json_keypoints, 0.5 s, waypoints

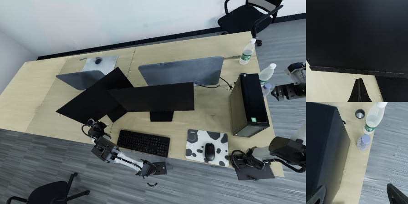R 274 -480 302, 47 0 -88, -1 -100 -1, 94. L 397 740 117, 83 51 -25, 52 -85 1, 0. Camera -5 0 973, 48 23 -85, -8 -95 -30
{"right": {"points": [217.6, -479.5, 408.4, 274.8, -422.6, 302.8, 273.1, -536.6, 302.1]}, "left": {"points": [298.2, 679.0, 146.6, 402.6, 731.1, 116.8, 392.1, 748.1, 116.6]}}

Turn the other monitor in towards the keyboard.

{"left": {"points": [301.3, 680.3, 145.5, 405.8, 735.2, 121.9, 395.0, 752.1, 121.6]}}
